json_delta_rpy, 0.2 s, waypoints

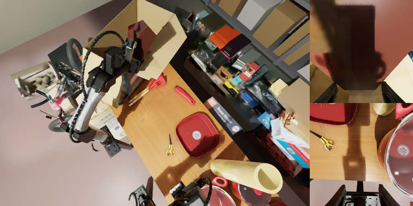R 228 -231 234, 33 0 -95, 4 -100 1, 52. L 396 396 415, 81 35 -47, 40 -92 1, 69. Camera 207 -24 1032, 19 27 -94, 81 -58 0

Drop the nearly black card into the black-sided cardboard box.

{"right": {"position": {"x": -0.1, "y": 0.0, "z": 0.0}, "rotation": {"roll": 0.0, "pitch": 0.0, "yaw": 0.1}}, "left": {"position": {"x": 7.9, "y": 33.8, "z": 28.6}, "rotation": {"roll": 2.8, "pitch": -5.5, "yaw": 2.3}, "grip": 0.70}}
